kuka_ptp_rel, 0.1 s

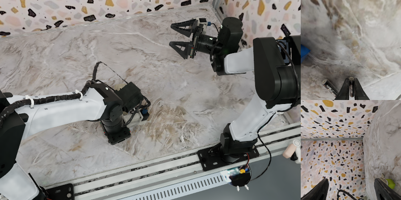R joints -9 94 36 54 -62 88, 387 -216 193, 60 80 -1, -2 -1 -100, 74. L joints -61 103 62 -50 0 17, 149 41 18, 1 1 -100, -98 -22 -1, 9. Camera -126 -4 698, 49 -12 -86, -25 -97 0

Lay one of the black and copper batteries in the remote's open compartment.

R: GRIP(74.0)
L: PTP_REL {A1 0.03, A2 -1.07, A3 2.31, A4 -3.77, A5 0.00, A6 0.03}
L: GRIP(3.7)
